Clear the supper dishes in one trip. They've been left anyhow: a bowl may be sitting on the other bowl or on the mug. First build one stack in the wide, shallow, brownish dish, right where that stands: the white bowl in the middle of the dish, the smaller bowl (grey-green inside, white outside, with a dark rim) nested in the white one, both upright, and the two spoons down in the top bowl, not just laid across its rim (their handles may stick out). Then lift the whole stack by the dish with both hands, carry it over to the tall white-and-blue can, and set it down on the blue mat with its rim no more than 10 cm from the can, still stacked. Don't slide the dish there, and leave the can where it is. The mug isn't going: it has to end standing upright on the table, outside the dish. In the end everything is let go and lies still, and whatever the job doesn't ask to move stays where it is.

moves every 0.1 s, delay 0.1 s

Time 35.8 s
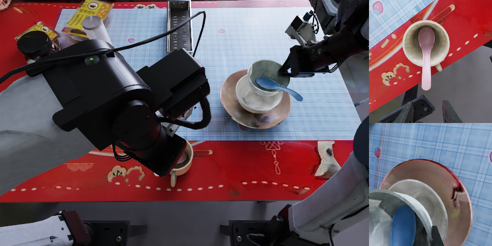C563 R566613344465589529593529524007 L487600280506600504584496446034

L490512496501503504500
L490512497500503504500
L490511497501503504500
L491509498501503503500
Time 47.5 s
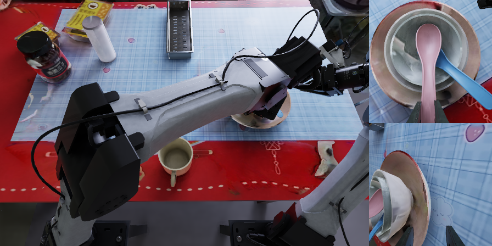C563 R585627343432569525573565519038 L545616323526587542586499449015

L493523494497499504490
L493519494497499504490
L493516495497499503516
L493515495497499503516
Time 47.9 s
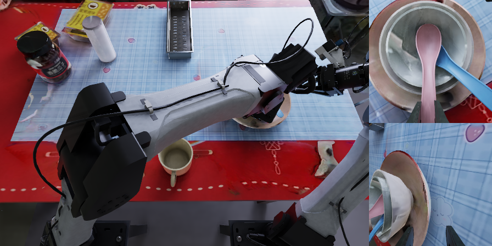C563 R585627343432569525573565519038 L545619323526587542587499450017

L493515495497500503512
L493515495497500504500
L493493493499500502500
L493470491500500499500
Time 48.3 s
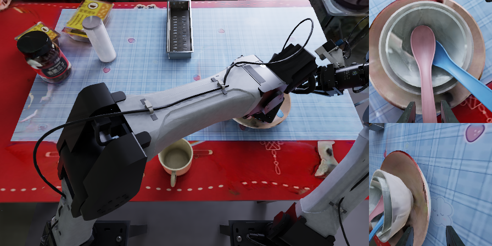C563 R585627343432569525573565519038 L545619323525587542587499450030

L485468493498496496500
L480464497497493490500
L474471499495488485500
L467485500492485483500
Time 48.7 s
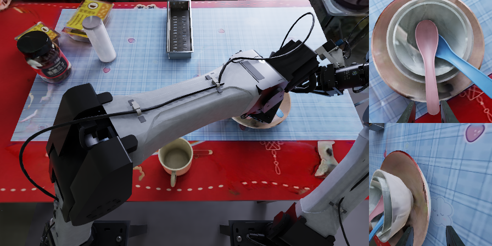C563 R585627343432569525573565519038 L541613321527587541588494453030

L463501501489483483500
L462509498487483484500
L464509496486484483500
L466506496487484482500
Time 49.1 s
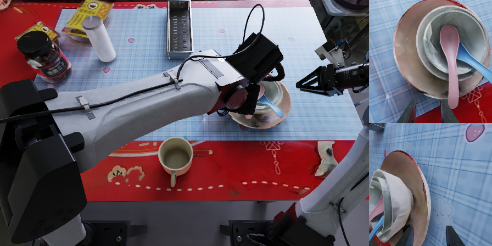C563 R585627343432569525573565519038 L532615323533585541593479469030

L468505496488484482505
L470507496488485483505
L476510497487485483505
L480513498487485483500
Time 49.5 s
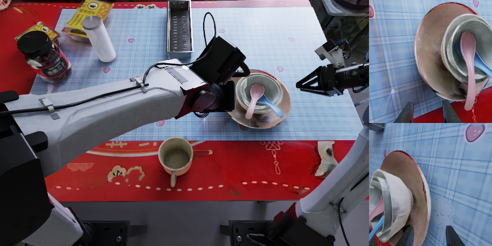C563 R585627343432569525573565519038 L522618325541581541591459490035

L488515498488485484500
L493514497488487485500
L497511497489489487500
L497512496490491490500
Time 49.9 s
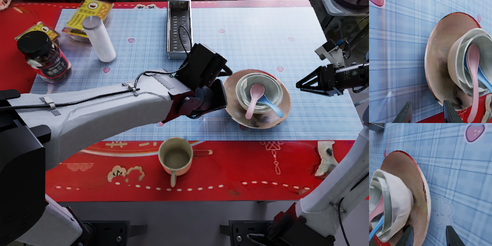C563 R585627343432569525573565519038 L522621327548578542584446504036

L497515496491493493500
L496519495491494495500
L496522495491494496500
L495523495491495496500
